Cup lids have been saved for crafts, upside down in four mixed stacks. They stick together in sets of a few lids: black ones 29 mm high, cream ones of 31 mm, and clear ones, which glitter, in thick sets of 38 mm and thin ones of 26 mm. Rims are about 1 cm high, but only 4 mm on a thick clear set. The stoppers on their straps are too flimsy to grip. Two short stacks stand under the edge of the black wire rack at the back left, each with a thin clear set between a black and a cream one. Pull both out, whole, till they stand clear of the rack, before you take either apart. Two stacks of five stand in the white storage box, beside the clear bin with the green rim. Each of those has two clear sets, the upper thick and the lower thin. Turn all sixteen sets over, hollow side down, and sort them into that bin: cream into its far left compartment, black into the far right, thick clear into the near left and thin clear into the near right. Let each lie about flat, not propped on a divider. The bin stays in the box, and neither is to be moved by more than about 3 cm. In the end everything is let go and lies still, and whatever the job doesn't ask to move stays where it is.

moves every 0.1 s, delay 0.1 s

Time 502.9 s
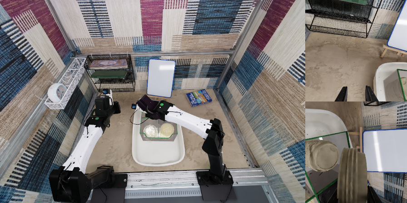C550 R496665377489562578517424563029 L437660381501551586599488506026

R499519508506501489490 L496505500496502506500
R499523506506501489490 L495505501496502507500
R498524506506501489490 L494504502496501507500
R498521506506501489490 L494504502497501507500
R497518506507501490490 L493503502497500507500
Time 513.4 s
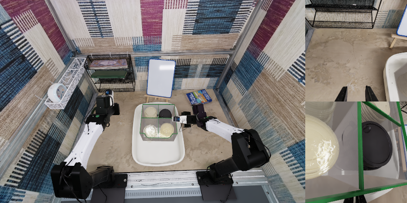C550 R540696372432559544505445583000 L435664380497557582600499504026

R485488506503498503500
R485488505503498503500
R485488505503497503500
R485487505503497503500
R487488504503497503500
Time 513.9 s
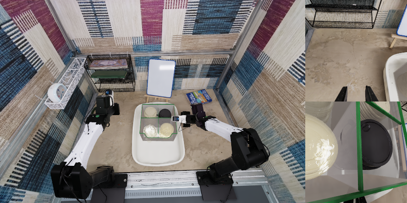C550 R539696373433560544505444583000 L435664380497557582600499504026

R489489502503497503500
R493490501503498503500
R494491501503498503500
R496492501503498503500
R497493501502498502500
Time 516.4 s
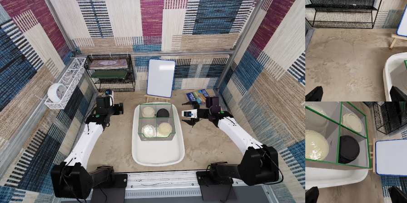C550 R548672369423546544504435576091 L435664380497557582600499504092

R526521492488508492500
R526520492489509492500
R524522492489509492500
R522524492489508492500
R520525494489508492500
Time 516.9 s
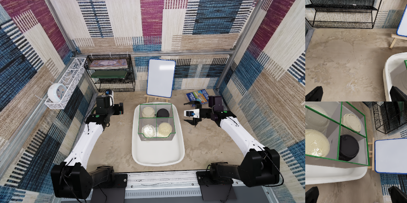C550 R550670368423547544504435576091 L435664380497557582600499504092

R520526495489509492500
R520526495489509492500
R520527495489509492500
R518525495489508492500
R515523495491507493500
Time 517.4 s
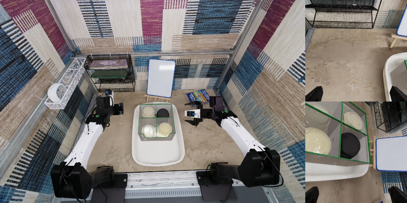C550 R553671367425549544505438578091 L435664380497557582600499504092

R511519496493505494500
R507514497495504496500
R504510498497502497500
R502505499
hold
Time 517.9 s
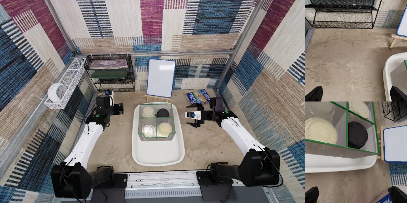C550 R555676366430556544505442582091 L435664380497557582600499504092

hold
hold
hold
hold
hold
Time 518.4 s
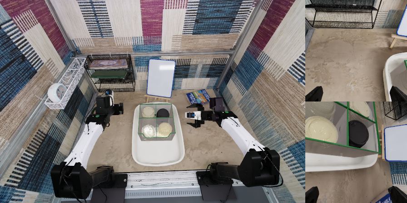C550 R556676366430557544505443582091 L435664380497557582600499504092

hold
hold
hold
hold
hold
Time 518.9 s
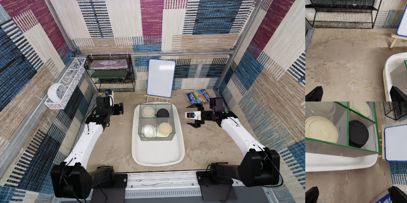C550 R556676366430557544505443582091 L435664380497557582600499504092

hold
hold
hold
hold
hold
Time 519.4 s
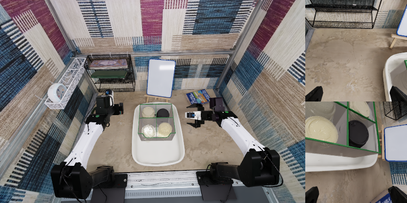C550 R556676366430557544505442582091 L435664380497557582600499504092

done
